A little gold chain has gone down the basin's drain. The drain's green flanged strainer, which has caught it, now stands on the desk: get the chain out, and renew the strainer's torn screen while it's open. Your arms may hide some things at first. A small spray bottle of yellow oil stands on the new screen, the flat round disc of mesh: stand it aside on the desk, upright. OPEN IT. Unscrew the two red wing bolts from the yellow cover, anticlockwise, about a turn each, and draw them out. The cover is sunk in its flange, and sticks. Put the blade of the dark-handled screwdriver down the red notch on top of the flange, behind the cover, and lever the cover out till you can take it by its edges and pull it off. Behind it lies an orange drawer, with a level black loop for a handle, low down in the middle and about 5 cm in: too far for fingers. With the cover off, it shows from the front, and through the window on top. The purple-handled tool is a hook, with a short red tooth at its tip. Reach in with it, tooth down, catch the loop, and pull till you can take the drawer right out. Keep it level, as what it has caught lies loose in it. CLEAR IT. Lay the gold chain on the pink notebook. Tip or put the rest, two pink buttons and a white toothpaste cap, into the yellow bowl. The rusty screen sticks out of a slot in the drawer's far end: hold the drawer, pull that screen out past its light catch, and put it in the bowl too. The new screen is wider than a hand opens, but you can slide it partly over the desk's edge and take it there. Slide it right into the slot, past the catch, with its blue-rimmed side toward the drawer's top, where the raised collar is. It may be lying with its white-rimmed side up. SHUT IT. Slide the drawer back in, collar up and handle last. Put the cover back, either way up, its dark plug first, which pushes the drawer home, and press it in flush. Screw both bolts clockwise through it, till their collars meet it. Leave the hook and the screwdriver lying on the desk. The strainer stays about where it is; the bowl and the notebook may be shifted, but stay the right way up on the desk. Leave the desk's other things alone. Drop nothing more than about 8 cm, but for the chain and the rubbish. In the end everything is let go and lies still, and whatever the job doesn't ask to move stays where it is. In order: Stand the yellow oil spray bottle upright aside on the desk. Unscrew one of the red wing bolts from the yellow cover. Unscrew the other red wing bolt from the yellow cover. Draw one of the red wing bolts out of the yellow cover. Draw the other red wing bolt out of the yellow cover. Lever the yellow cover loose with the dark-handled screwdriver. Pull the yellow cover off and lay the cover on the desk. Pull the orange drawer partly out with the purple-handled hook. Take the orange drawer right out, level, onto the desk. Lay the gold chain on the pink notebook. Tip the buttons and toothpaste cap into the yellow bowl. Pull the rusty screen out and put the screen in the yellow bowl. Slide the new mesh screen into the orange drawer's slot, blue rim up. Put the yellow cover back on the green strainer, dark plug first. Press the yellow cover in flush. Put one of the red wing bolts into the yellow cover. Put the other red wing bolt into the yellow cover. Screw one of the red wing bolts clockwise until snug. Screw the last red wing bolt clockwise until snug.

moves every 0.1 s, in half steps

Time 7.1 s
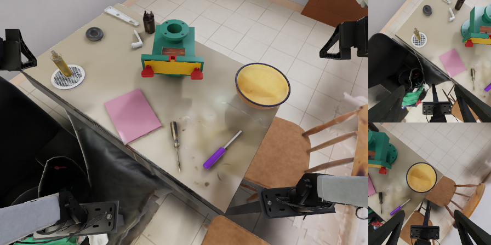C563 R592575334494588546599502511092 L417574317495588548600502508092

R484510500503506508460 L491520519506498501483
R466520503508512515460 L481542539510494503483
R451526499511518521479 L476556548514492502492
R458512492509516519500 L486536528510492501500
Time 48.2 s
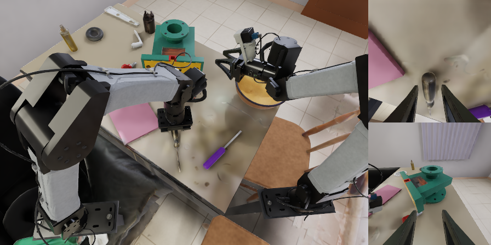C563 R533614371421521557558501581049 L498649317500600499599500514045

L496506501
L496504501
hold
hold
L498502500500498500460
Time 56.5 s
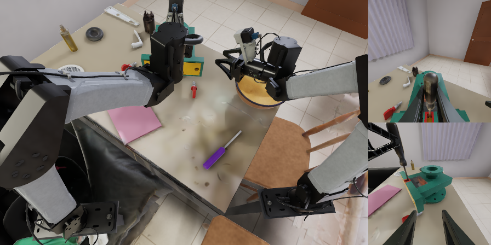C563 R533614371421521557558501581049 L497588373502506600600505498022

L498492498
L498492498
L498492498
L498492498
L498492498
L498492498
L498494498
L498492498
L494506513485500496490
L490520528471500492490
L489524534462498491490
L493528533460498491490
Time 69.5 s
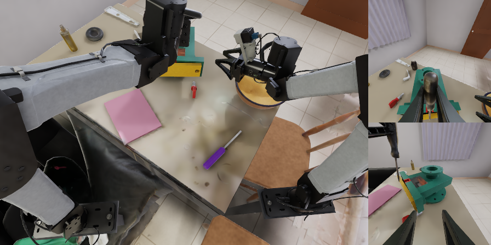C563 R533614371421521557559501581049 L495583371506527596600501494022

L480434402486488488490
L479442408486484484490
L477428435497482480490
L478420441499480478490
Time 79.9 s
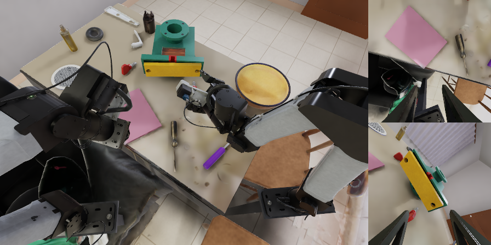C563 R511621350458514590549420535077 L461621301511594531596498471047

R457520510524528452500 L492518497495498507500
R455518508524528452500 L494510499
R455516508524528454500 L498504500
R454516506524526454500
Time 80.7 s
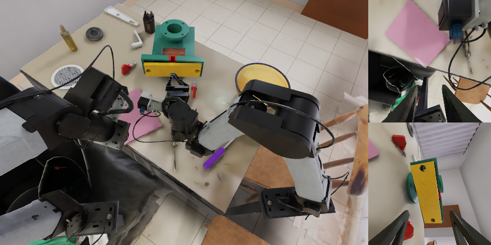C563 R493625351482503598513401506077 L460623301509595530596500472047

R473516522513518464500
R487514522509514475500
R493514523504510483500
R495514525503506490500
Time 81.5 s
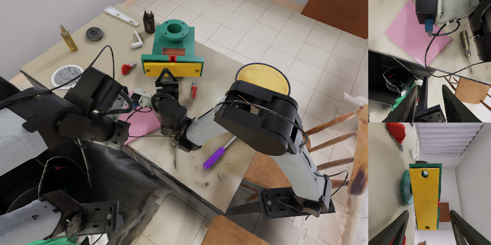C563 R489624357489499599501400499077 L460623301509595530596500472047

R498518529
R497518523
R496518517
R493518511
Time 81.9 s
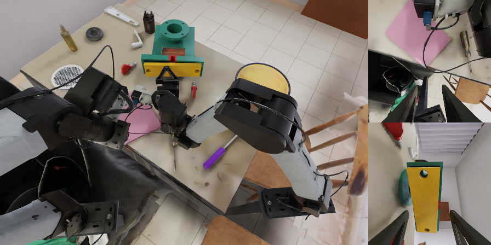C563 R490624358490499599501400499077 L460623301509595530596500472047

R495520511
R495520511
R497516508
R499508504
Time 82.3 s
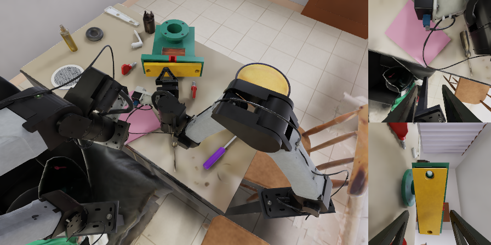C563 R489627360489500599499400500077 L460623301509595530596500472047

hold
hold
hold
hold
R512500512500504502500
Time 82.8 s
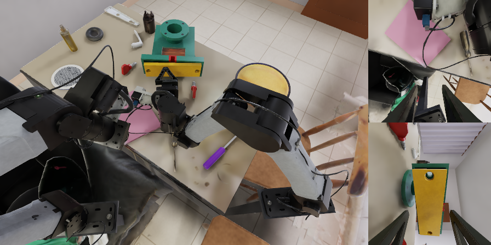C563 R489627360489500599500400500077 L460623301509595530596500472047

R523500523500506500500
R528500526500508500500
R525500523500508500500
R518500516
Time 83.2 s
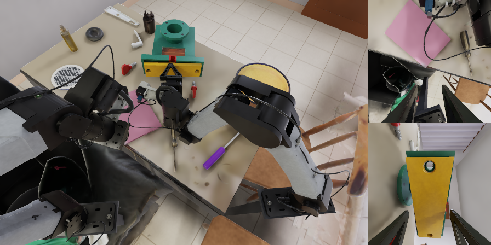C563 R493627364493500600500400500077 L460623301509595530596500472047

R514500512500504500500
R514500510
R514500510500504500500
R512500511
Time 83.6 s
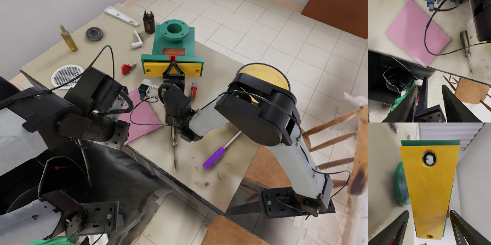C563 R495627366495500600500400500077 L460623301509595530596500472047

R512500511500504500500
R509502505
R504500501
hold
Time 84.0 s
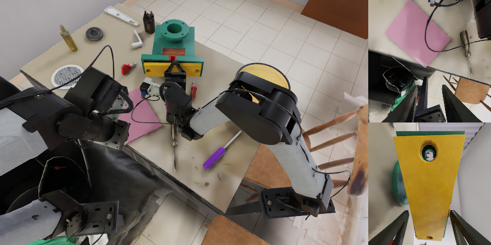C563 R496627367496500600500400500077 L460623301509595530596500472047

hold
R502502500500500500484
R502502500500502500484
R502502498500500500492
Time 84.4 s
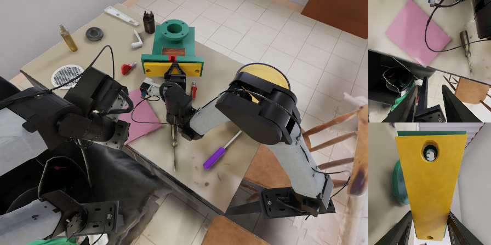C563 R496627367496500600499400500062 L460623301509595530596500472047

hold
hold
hold
R502500500500500500460
R502500500500500500460
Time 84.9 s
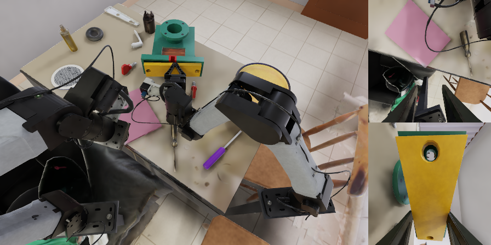C563 R496627367496500600500400500060 L460623301509595530596500472047

R502498500500500500460
R502498500500500500460
R502498500500502500460
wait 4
R497484490499506504490
R493470481497510506490
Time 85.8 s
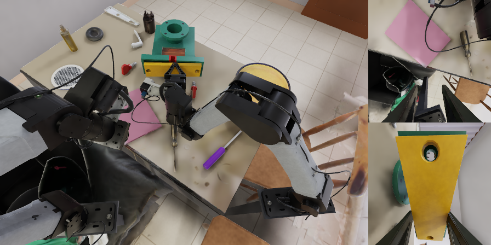C563 R496627367497501600499400501060 L460623301509595530596500472047

R493468477495514507490
R496470472497516506490
R502474459501512506490
R507478451503508506490
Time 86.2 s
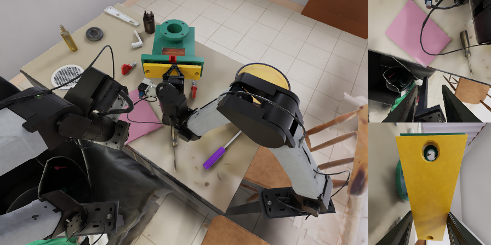C563 R496627364502504600499400504060 L460623301509595530596500472047

R508478456503504506490
R508476458505502505490
R505462463507502509490
R499458464507502509490
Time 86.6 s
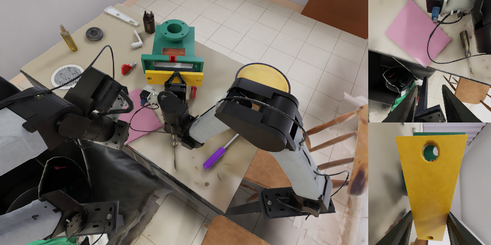C563 R498630359502504600498400504060 L460623301509595530596500472047

R493458465505500505490
R492452469503500508490
R492450471503500508490
R492450471503500510490
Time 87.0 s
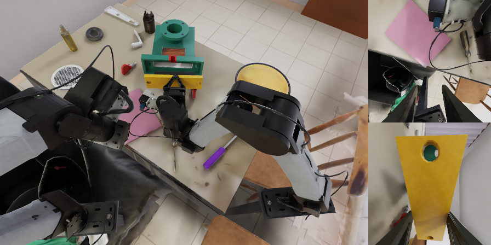C563 R497629355502504600496400504060 L460623301509595530596500472047

R492454471501500510490
R492458473501500510490
R495456480504500514490
R496456486504502516490
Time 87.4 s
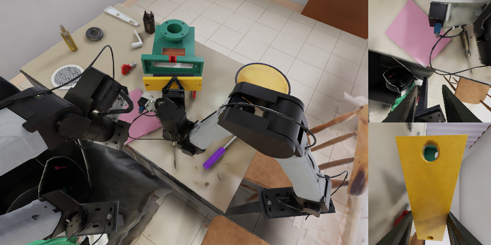C563 R497629353501506600494400506060 L460623301509595530596500472047

R496458488504502514490
R496458488504502516490
R494456489506500515490
R495462491504500514490
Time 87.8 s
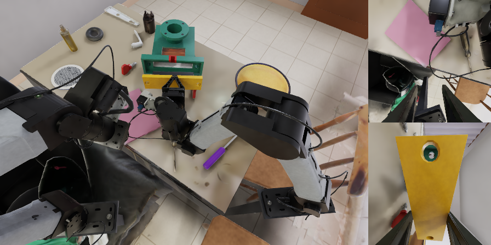C563 R497625352501504600498400504060 L460623301509595530596500472047

R497480494503500508490
R500496498
R500504498
R500504498
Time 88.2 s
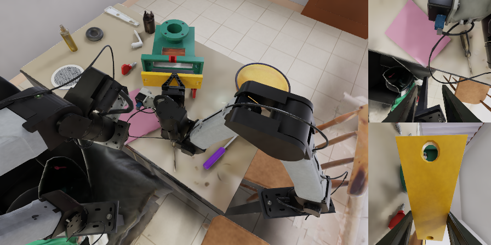C563 R496623352502503600501400503060 L460623301509595530596500472047

R500504498
R500504500
hold
R498504500
R498504500
R498504500
R498504500
R502506498484500498490
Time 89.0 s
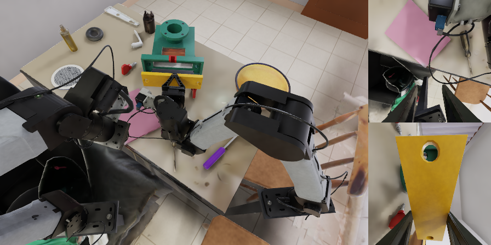C563 R497624351502505600497400505060 L460623301509595530596500472047

R503508495467500498490
R503486494462500515490
R492452499465504539490
R480444505466506547490
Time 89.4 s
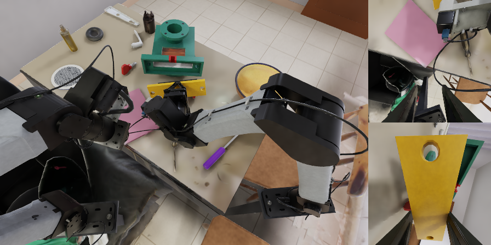C563 R500630348505532595482407532060 L460623301509595530596500472047

R481452507464508547490
R487466506461508540490
R493474509460510534490
R495472511460510532490
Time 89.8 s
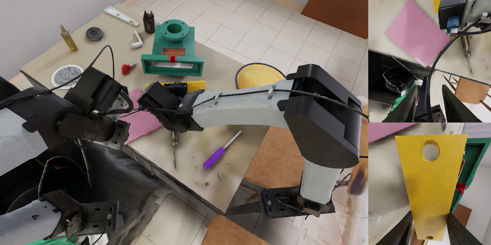C563 R500630346505555584489417555060 L460623301509595530596500472047

R493470511457510528490
R493468509457508526490
R491470509457508526490
R495478505456508520490
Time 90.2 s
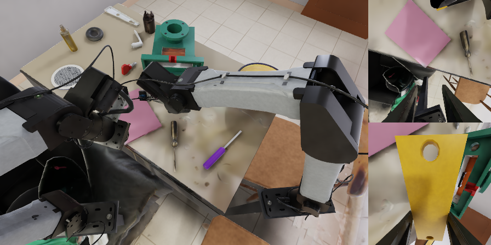C563 R501628345504574567494433574060 L460623301509595530596500472047

R496484503454506519490
R495492505458506516490 L529502494507508495500
R495504505459506512490 L559506488515514490500
R496516503461504508490 L574510482518516487500
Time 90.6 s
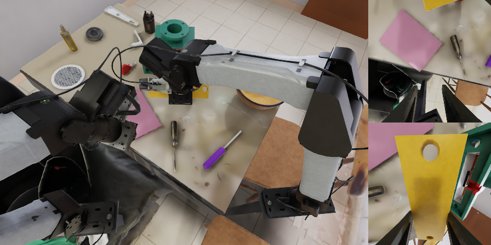C563 R502624344502587550499450587060 L468622301515593534594497465047

R498522500462504505490 L569518472517514490500
R500520500462502505490 L567518474519512491500
R498516500462502505490 L565518477519510491500
R498514502462502505490 L563520477519510491500
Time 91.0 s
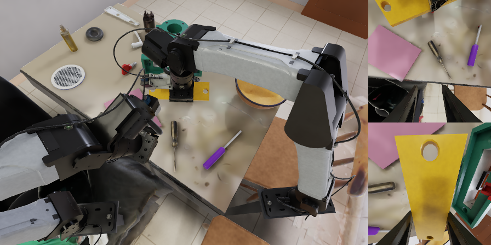C563 R503626343502594533500467594060 L483623298528586542588494453047

R498514500462502505490 L561524477519510493500
R500516500462500505490 L561528475520512495500
R498516500472500504490 L530528484512504502500
R498516500472498504490 L528528484512506502500
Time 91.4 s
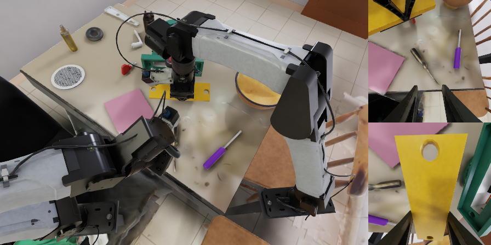C563 R503626342502598519502481598060 L495625294538580547583493445047

R501516496468498502490 L542526484518508498500
R504518497464498503490 L559530476522514497500
R502518502472500504490 L530532482515508504500
R500528502478500505490 L528530484515506504500
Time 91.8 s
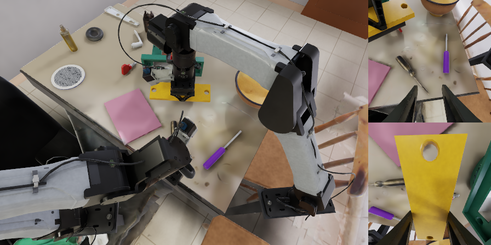C563 R503627342501600507502493600060 L506626291547573550577494437047

R500538498480498505490 L542526484520510497500
R504546497478498501490 L557528478522514497500
R506564499482500501490 L554536480522514501500
R506574501484500500490 L549534487522514501500
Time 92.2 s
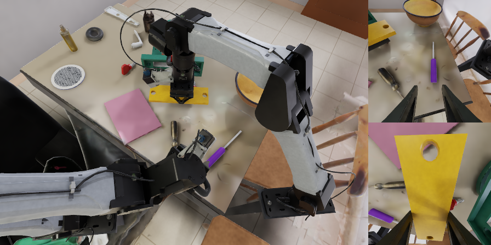C563 R502631342499600503502497600060 L519627287557563553571494430047

R510572497486500498490 L539532491520512501500
R515560492485500496490 L519532493517508506500
R513548494487500496490 L505536505511504509500
R513540494487500496490 L498538514509500509500
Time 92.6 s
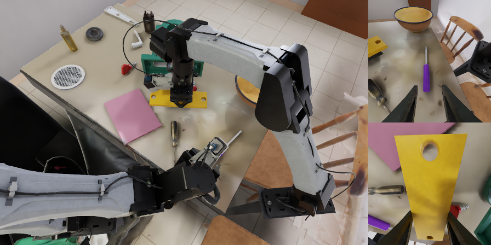C563 R502636342499600502502498600060 L526630287562557554567496426047

R514536496488500498490 L495540519505498507500
R513536494488500498490 L492538517505498507500
R513536494488500498490 L490534518503496508500
R514532496488500498490 L488532516503496508500
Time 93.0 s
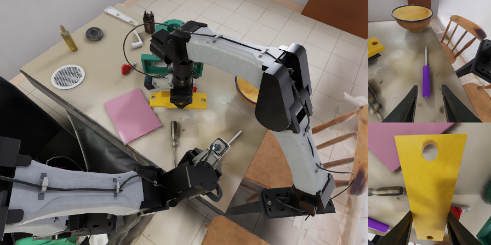C563 R502638342499600502502498600060 L528633288562557554567498426047

R512530496490500497490 L490530516503498506500
R514530496490500497490 L492524517
R514532496488500498490 L489522512501498506500
R514530496487500496490 L487520506501498506500
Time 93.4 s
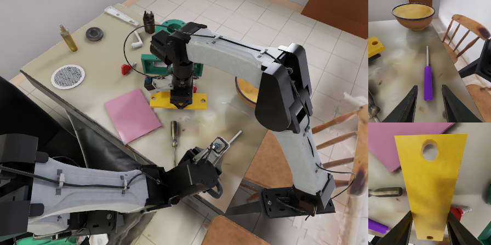C563 R502639342499600502501498600060 L528635290561557556568498427047

R514528496490500497490 L488514504
R512528496490502497490 L488514504
R514526496490502497490 L488514504
R514524496490502497490 L488514504
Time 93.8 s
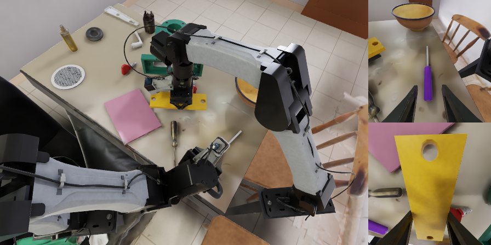C563 R502639342499600502501498600060 L528635290561557556568498427047

R514524496490500497490 L488514504
R512522496490500497490 L490510503
R509518495492500497518 L494506503
R503510495496500499518 L496502503
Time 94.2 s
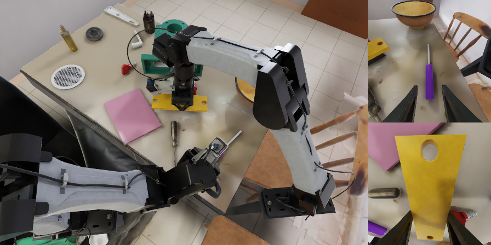C563 R503642342500600498502502600069 L527637290560557556568499427047

R501500496498500500516
hold
hold
hold
